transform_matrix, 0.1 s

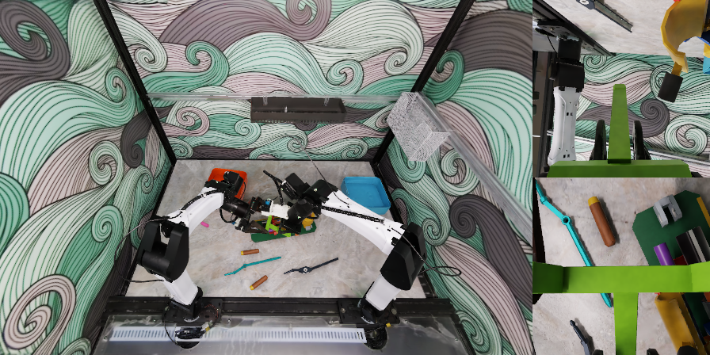R 231 -3 177, -1 41 -91, 97 -22 -11, 26. L 245 49 193, -25 -88 -41, 97 -23 -11, 77. Camera -135 54 887, 65 0 -76, 1 -100 1
right matrix: 0.249 0.969 -0.010 0.231 0.885 -0.223 0.408 -0.003 0.393 -0.111 -0.913 0.177; gripper: 0.026
left matrix: -0.003 0.968 -0.252 0.245 0.427 -0.226 -0.875 0.049 -0.904 -0.110 -0.413 0.193; gripper: 0.077

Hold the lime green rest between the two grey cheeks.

right matrix: 0.248 0.969 -0.011 0.230 0.885 -0.222 0.409 -0.018 0.394 -0.112 -0.912 0.203
left gripper: 0.036
